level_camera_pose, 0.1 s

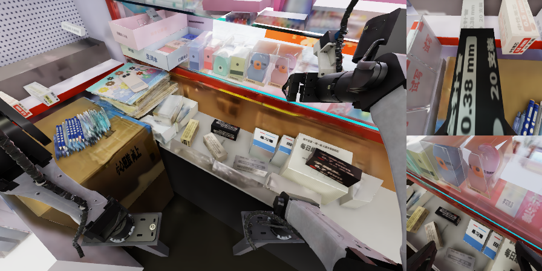R 273 249 380, -1 57 82, 100 0 2, 93. L -633 365 329, -66 67 33, 46 2 89, 38. Camera 624, 1 76 65, 100 -1 0
R568562345499557582600500502093 L342591332434567533546502589038

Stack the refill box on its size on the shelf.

L339587334431561539549500587025
